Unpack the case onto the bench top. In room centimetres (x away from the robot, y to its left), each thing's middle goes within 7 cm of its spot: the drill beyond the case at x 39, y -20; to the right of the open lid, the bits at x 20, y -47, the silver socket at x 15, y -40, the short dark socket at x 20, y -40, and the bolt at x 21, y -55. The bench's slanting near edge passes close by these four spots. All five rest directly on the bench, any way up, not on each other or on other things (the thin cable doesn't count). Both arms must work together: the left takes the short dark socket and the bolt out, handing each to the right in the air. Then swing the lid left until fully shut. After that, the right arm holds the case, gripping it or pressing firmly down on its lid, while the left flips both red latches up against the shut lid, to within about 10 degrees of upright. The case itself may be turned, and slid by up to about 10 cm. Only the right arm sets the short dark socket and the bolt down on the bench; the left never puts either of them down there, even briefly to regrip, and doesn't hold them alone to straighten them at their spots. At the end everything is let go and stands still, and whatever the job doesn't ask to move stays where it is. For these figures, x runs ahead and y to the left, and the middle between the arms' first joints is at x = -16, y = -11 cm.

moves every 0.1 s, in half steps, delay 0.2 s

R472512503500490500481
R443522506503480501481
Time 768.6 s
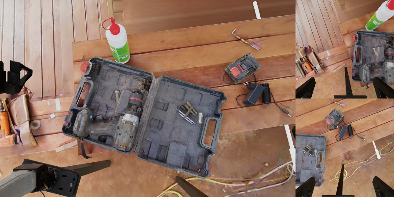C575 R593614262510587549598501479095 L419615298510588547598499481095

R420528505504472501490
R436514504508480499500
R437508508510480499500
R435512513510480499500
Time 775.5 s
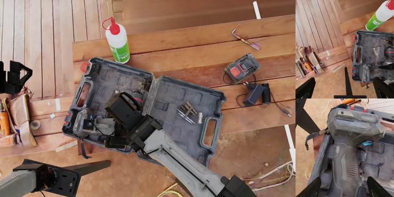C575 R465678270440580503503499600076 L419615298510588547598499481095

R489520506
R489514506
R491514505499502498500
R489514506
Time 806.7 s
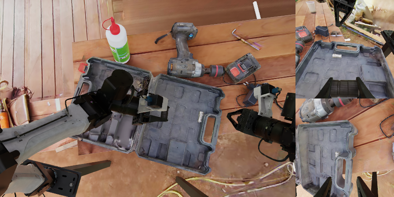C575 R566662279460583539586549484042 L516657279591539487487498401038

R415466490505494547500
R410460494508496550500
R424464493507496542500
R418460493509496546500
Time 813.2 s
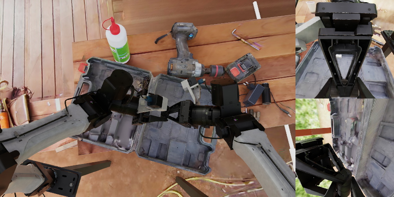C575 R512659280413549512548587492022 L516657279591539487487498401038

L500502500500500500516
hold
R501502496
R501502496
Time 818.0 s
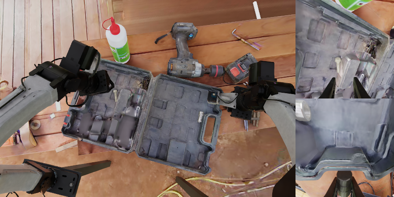C575 R575687292491599507520495598022 L467671306536591518592462509030

R516500491494500494490 L495504497
R516500491494500494490
R516500491494500494490
R516500491492500494490
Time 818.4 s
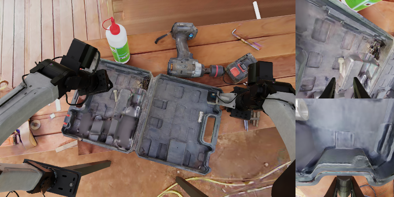C575 R575688292491599506520496598022 L466672306534592517593464511030

R513500489492500496490
R510500491493500498490
R504502488
R500502494
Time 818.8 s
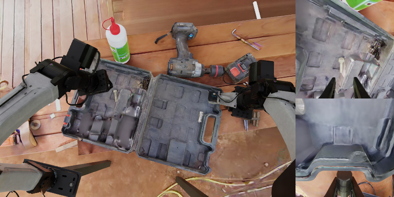C575 R577688292494600505520497598022 L466672306534592517593464511030

hold
hold
hold
hold
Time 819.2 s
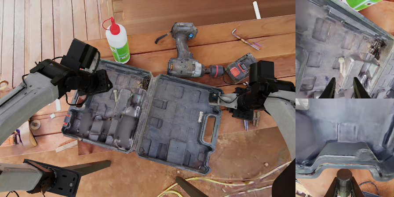C575 R577688291494600503520499598022 L466672306534592517593464511030

R498508501
R496514501498500501490
R496516501
R498514501
R497506505500500500517
R497504505500500500517
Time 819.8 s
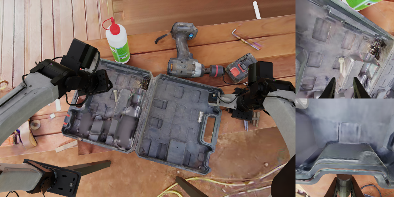C575 R577690290494600501520501598022 L466672306534592517593464511030

R497504505502500499513
R496504501
hold
hold
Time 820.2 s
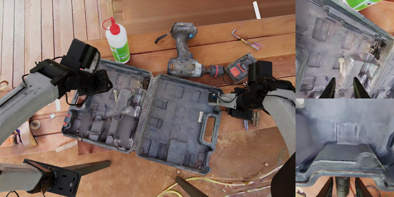C575 R577690291494600501520500598037 L466672306534592517593464511030

R500462500512502498500
R499420498522502497500
R487386498534500495520
R472362505546500493520
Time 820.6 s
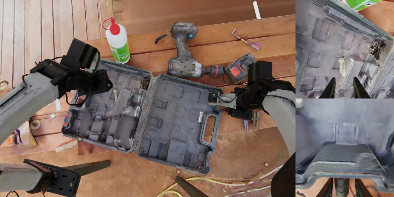C575 R577689290494600502520499598037 L466672306534592517593464511030

R446390501530500482511
R425428497510502472500
R444468497498504475500
R449480492494508475500
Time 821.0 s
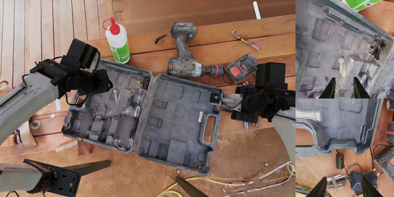C575 R570670291501598520516480597057 L466672306534592517592464511030

R452486488491512472500
R446486488490512470500
R429488488491508467500
R438490485491510467500
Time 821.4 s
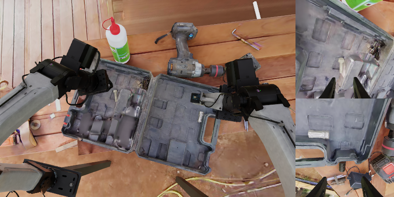C575 R559668290513598516513482598057 L466672306534592517592464511030

R455492485491512467500
R468502485492508475500
R479508486492506482500
R483510487494502487500
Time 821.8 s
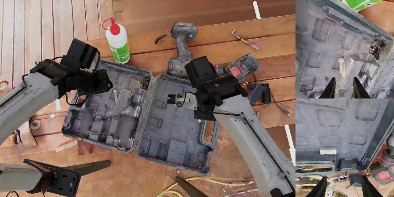C575 R547668289526596512511485598057 L466672306534592517592464511030

R483506493495500491500
R482504496498498494500
R482502497498498494500
R484504497
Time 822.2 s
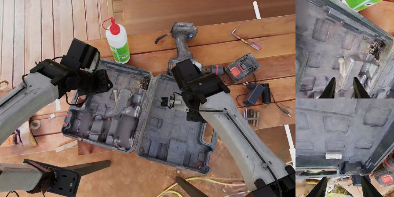C575 R545671288531595508510488599057 L466672306534592517592464511030

R482504497498498494500
R484504497499496496500
R487500500
R492498501
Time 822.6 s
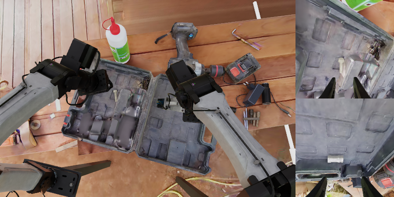C575 R542673287532595507508490599057 L466672306534592517592464511030

R494496502
R496496501
R496496501
R496496501
R496496501
hold
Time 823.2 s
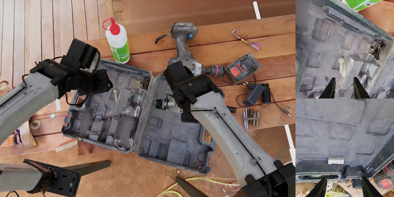C575 R541673287532594508507490599057 L466672306534592517592464511030

hold
hold
hold
hold
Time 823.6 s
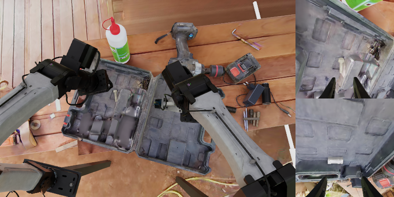C575 R541672287533594508507489599057 L466672306534592517592464511030

hold
R504506494498510501500 L501502502
R508510491496518501500 L499506503
R513512487494524502500 L499508504499500503500
R516514486495528504500 L499510504
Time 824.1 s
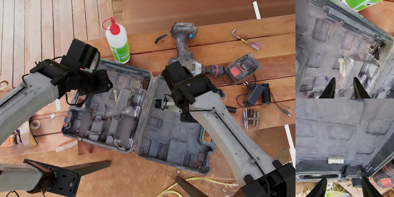C575 R541673287533594506510490599057 L466672306534592517592464511030

R518526486490524501500 L504530505491500505500
R525542486485520499500 L510546505487502506500
R527552485482514497500 L515554506485502507500
R525550486482512497500 L517546507487504506500
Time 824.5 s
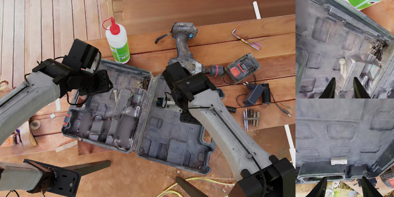C575 R543676285536593500519492598057 L466676306532594513593466513030

R520540485485510499500 L518530509493504504500
R518534486487508500500 L520520508495504504500
R516528486488506502500 L516518505
R515524487490506501500 L514518504497502503500
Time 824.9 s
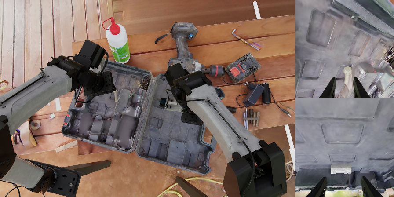C575 R546683284539592493523498597057 L467683307529595507594470514030

R513524487490506501500 L509516503497502503500
R512526485490506501500 L509514503495502504500
R514524485490506501500 L512514504
R515524487490506501500 L512514504495502504500
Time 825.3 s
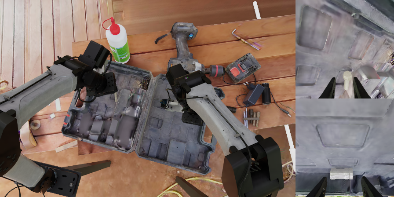C575 R547685284539591489524501597057 L468686307528596505595471514030

R513520487490506501500 L509512501
R511516488492504503500 L507506502
R507510489495504504500 L504502499
R505506490495504504500 L504500499
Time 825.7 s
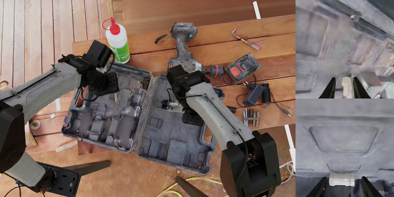C575 R548688283540591487525503597057 L469688308528596503595472514030

R507506489495504504500 L503500497
R507506489495504504500 L503500497
R505504490495502504500 L503502497
R502502493 L501502497
